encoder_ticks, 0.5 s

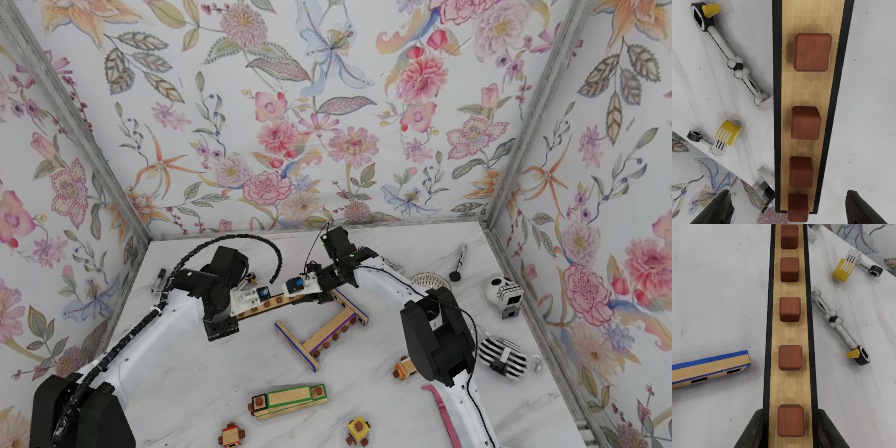R joints 28 136 113 -33 -48 -77, 440 67 95, -2 83 -56, 87 29 39, 31. L joints -20 99 83 -58 -20 52, 371 235 140, 35 25 -90, -85 -31 -42, 71. Camera -60 -28 866, 70 -3 -72, -6 -100 -2
2362,3598,3331,1675,1498,1175,31,1825,3177,2987,1382,1815,2638,71

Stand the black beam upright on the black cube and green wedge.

2362,3598,3331,1675,1498,1175,0,1832,3190,2960,1418,1819,2658,71
